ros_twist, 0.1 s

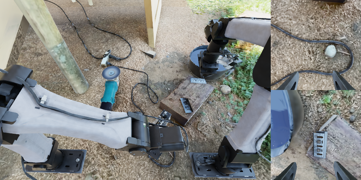R 402 -323 132, 14 -9 -99, -98 10 -15, 69. L 74 -55 83, 32 -22 -92, -60 -80 -2, 63. Camera -82 -4 600, 61 3 -79, 3 -100 -2

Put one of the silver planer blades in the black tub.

right_twist: {linear: {x: 0.003, y: 0.001, z: 0.004}, angular: {x: 0.00, y: 0.00, z: 0.00}}
right_gripper: {position: 0.068}
left_twist: {linear: {x: -0.011, y: -0.018, z: -0.011}, angular: {x: 0.00, y: 0.00, z: 0.00}}
left_gripper: {position: 0.062}
